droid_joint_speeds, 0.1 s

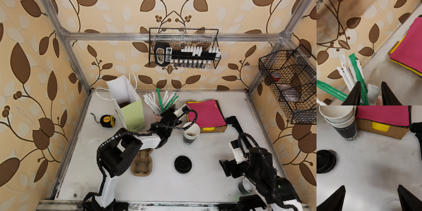R joints 9 29 32 -49 -7 -7, 193 -253 145, 66 23 -72, 33 -94 0, 84. L joints -41 118 68 37 -21 35, 473 -24 154, 92 -33 -20, -38 -68 -62, 32. Camera -90 65 887, 62 1 -78, 1 -100 0

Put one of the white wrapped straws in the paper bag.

[0.00, 0.00, 0.00, 0.00, 0.00, 0.00, 0.12, -0.01, 0.00, -0.01, 0.04, -0.04, 0.15, 0.67]
